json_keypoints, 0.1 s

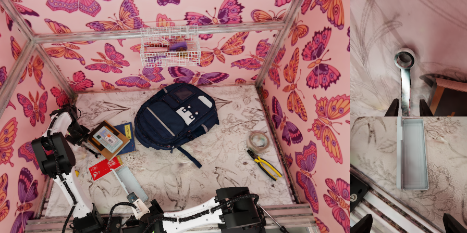R 42 104 102, 53 35 -77, 55 -83 -1, 86. L 392 433 27, -9 6 -99, 81 -58 -10, 25. Camera -96 -45 983, 54 -1 -84, -5 -100 -3
{"right": {"points": [-21.4, 61.1, 194.4, 12.7, 147.8, 102.1, 71.1, 59.4, 101.5]}, "left": {"points": [402.0, 425.3, 146.6, 410.0, 419.5, 24.9, 373.7, 445.7, 29.6]}}

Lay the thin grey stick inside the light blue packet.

{"right": {"points": [-21.4, 61.1, 194.4, 12.8, 147.7, 102.1, 71.0, 59.6, 101.5]}, "left": {"points": [398.2, 430.4, 132.9, 405.6, 424.6, 11.2, 369.7, 450.5, 15.9]}}
